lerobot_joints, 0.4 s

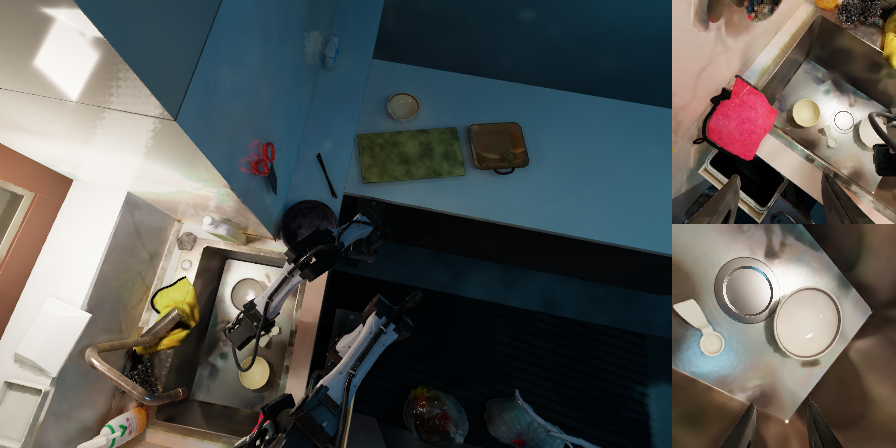R joints 55 134 98 -45 19 11, 314 159 -23, 34 -6 -94, 63 -72 27, 34. L joints 61 58 73 -73 15 21, 147 380 259, 47 33 -82, 59 -81 1, 57. Camera 55 106 1088, 6 -26 -96, -98 -21 0
{"right_j1.pos": 54.8, "right_j2.pos": 134.1, "right_j3.pos": 98.0, "right_j4.pos": -45.3, "right_j5.pos": 18.6, "right_j6.pos": 10.8, "right_grip.pos": 37, "left_j1.pos": 60.6, "left_j2.pos": 58.4, "left_j3.pos": 73.4, "left_j4.pos": -73.1, "left_j5.pos": 14.5, "left_j6.pos": 20.6, "left_grip.pos": 62}

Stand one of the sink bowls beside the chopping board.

{"right_j1.pos": 56.7, "right_j2.pos": 146.2, "right_j3.pos": 103.6, "right_j4.pos": -39.2, "right_j5.pos": 26.1, "right_j6.pos": 7.0, "right_grip.pos": 37, "left_j1.pos": 60.6, "left_j2.pos": 58.4, "left_j3.pos": 73.4, "left_j4.pos": -73.1, "left_j5.pos": 14.5, "left_j6.pos": 20.6, "left_grip.pos": 63}
